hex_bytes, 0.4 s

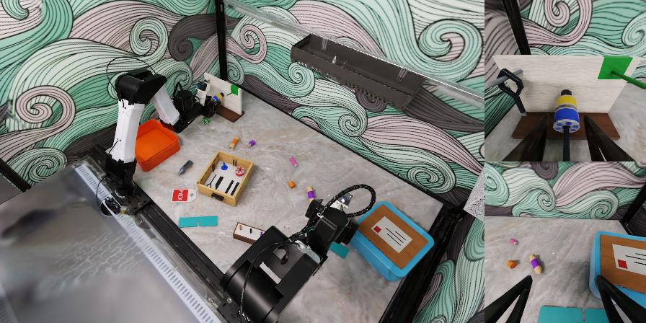R 277 707 395, 53 39 75, 81 4 -59, 95. L -128 741 968, 61 16 78, 79 -1 -61, 52. Camera 821, 0 77 64, 100 0 0

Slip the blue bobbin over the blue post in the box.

8008008008008008000008087F97FE800800800B48
